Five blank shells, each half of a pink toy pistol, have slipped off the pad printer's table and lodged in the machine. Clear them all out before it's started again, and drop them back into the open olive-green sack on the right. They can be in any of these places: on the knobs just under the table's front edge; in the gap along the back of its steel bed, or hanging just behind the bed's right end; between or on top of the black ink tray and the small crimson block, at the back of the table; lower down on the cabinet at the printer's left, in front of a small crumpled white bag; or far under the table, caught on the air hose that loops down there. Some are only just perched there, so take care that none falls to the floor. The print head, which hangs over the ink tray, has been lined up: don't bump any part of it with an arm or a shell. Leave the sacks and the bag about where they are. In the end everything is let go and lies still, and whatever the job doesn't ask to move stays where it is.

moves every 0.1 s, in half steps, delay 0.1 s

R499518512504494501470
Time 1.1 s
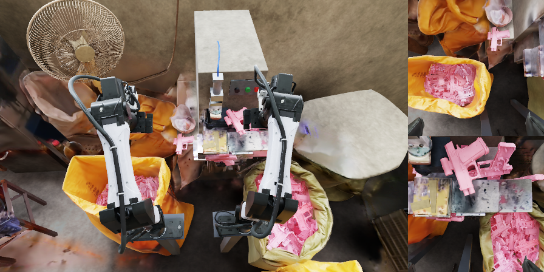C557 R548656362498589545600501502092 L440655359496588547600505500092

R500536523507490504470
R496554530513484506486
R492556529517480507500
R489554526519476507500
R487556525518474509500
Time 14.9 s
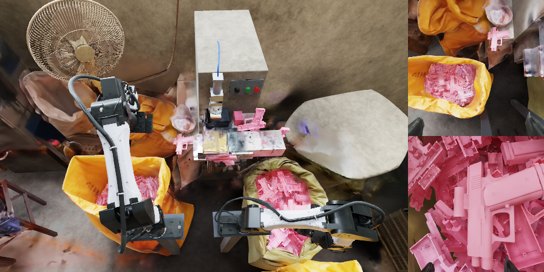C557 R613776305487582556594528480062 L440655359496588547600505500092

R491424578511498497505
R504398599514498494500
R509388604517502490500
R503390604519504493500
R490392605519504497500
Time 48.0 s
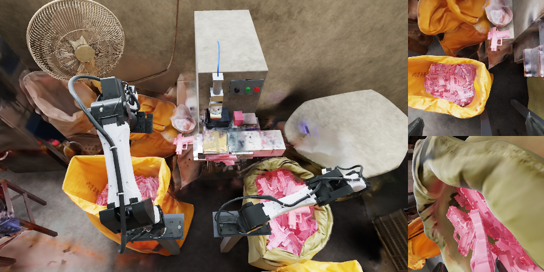C557 R630764348446574541557568454042 L440655359496588547600505500092

hold
R488482507499496496522
R475462516498492491522
R452436524495486486510
R442418532495484482500
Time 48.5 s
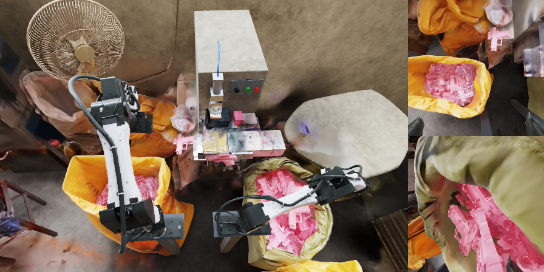C557 R628762348447574541559567455063 L440655359496588547600505500092

R422412535491482479500
R411418530491484479500
R399422522489486478500
R393424518489488478500
R392428514490488476500
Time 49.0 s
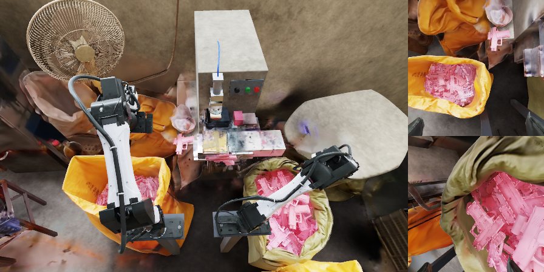C557 R612744355456583535574556463063 L440655359496588547600505500092

R397434511490490476500
R407448506489494478500
R415460502491496481500
R420470497491498481500
R421474493492498483500
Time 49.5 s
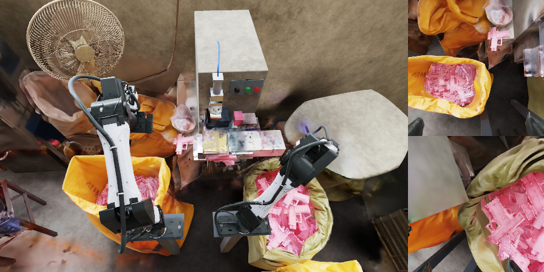C557 R593729360468589532586542470063 L440655359496588547600505500092

R423474493493498481500
R423476493495498482500
R424478492495498482500
R424480490495498482500
R426482490495500480500
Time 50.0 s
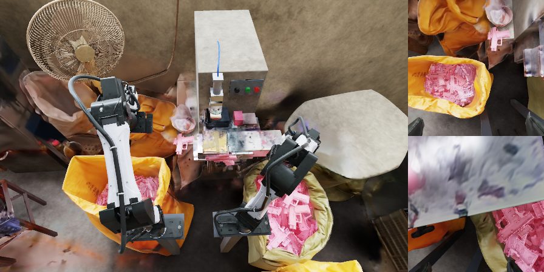C557 R577720361477592531592531476063 L440655359496588547600505500092

R427484488498500479500
R427484486498502479500
R429486485499502479500
R431488485499502479500
R434490484499502479500
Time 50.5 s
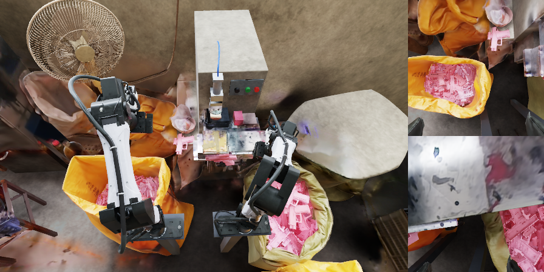C557 R561713361488593535597519483063 L440655359496588547600505500092

R434492482502504478500
R436496483504504476500
R437500481504506476500
R439504481504506476500
R441512480507506475500
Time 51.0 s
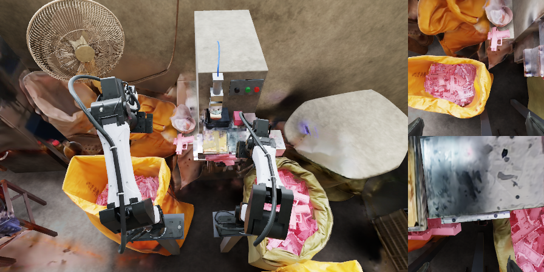C557 R543707360496591540599508493063 L440655359496588547600505500092

R447516483509508475500
R475518485506512479500
R483520487505512481500
R482522489507510481500
R478522488507508481500
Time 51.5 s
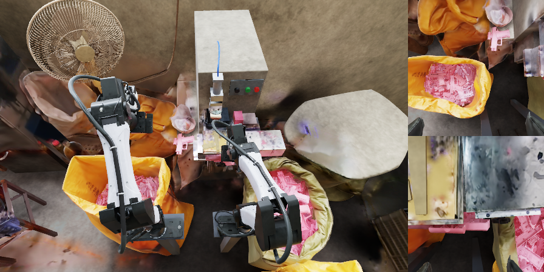C557 R530707358503589546600498497063 L440655359496588547600505500092

R489520489507510483500
R494518492506510485500
R498518493506508487500
R500520492506508487500
R500522492504506486500
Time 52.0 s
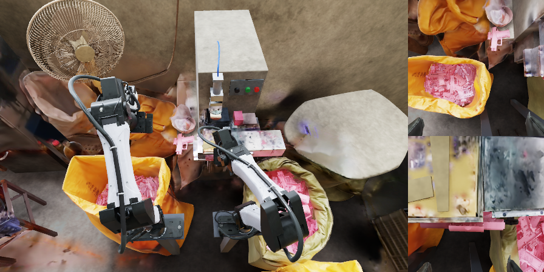C557 R524708357507587549600493498063 L440655359496588547600505500092

R500522492503506488500
R500520492503506488500
R500522492503506488500
R506522493503506488500
R512524495501508490500
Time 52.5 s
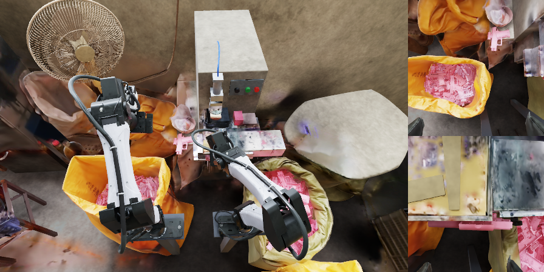C557 R520708356509585552600490499063 L440655359496588547600505500092

R516522494499508489500
R514522495498506491500
R512520495498506491500
R512520495498504491500
R512518495500504494500
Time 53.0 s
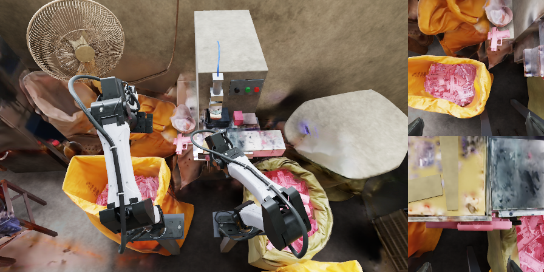C557 R521709356511585552599488498063 L440655359496588547600505500092

R507510498
R504504499
hold
hold
hold
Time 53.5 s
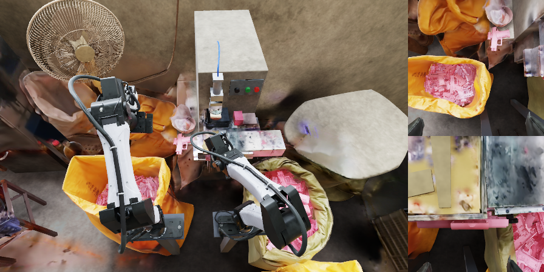C557 R522711356514584552599486496063 L440655359496588547600505500092

R500514508502498501500
R500528516504498499500
R505540518
R508540515499496496500
R510532515
R509524511
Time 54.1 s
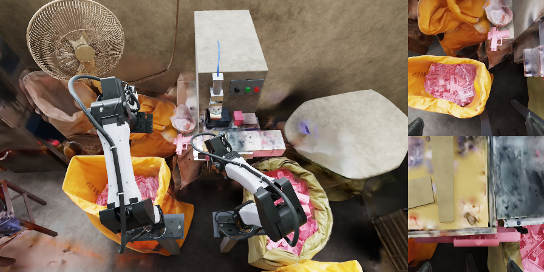C557 R521717360513582556599487495063 L440655359496588547600505500092

R508520508
R506516508
R504516507
R502518507
R502518507
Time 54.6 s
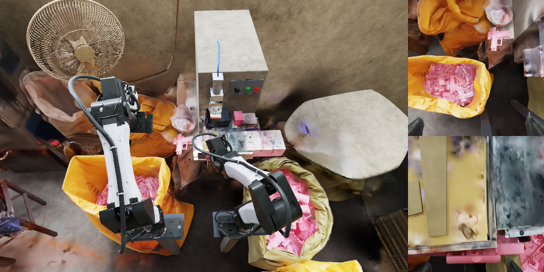C557 R522720362514582556599486495063 L440655359496588547600505500092

R503516505
R501510502
R500506500
R498504499
R498504499
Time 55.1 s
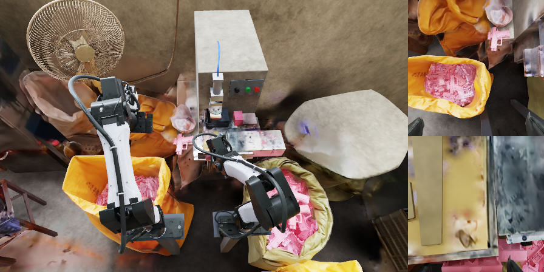C557 R523722363515582556599485495063 L440655359496588547600505500092

R498504499
hold
R498502499499498502460
R500502500499498502460
R500500500500500500460
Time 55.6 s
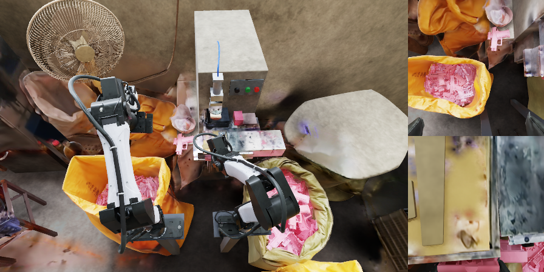C557 R523722363513582555599486497045 L440655359496588547600505500092

R501502498500500500460
R501500498500500500460
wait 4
R505500491506500502490
R509498484510500501490
R507492481513500499490
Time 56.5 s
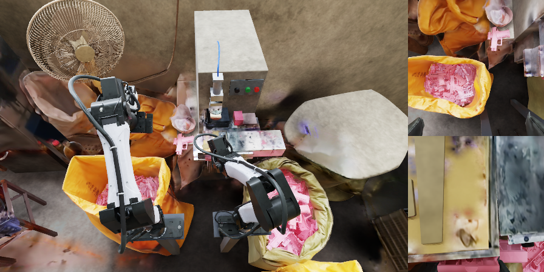C557 R523722363512581557599487497045 L440655359496588547600505500092

R506484477510500494490
R503474480507500489490
R499462481506500485490
R494450476505500483490
R488438470505500481490
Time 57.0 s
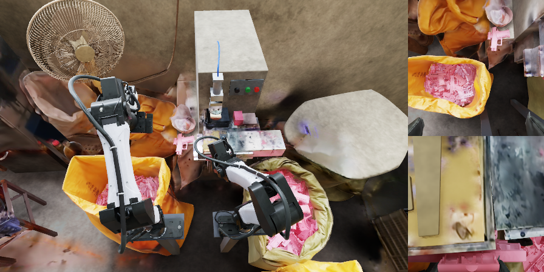C557 R524722362513578561599487495045 L440655359496588547600505500092

R500500500500500500490
R500500500
R499502496
R499502496
R505502495
R511502497
R514502495
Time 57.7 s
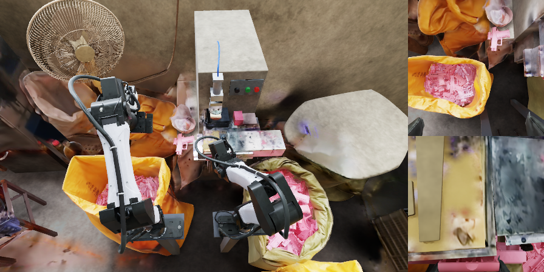C557 R524722363512577562599487497045 L440655359496588547600505500092

R518502497
R522500496
R522500496
R518500497
R511500497
